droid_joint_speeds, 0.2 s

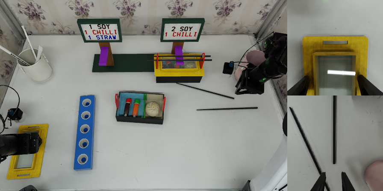R joints -16 120 97 -67 -14 -87, 398 -369 73, 8 25 -97, 95 -31 0, 24. L joints 34 74 29 -27 10 28, 210 410 18, 35 3 -94, 7 -100 0, 81. Camera 8 -9 717, 49 0 -87, 0 -100 0

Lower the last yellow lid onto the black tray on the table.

[0.00, 0.00, 0.00, 0.00, 0.00, 0.00, 0.71, 0.00, 0.00, 0.00, 0.00, 0.00, 0.00, 0.09]
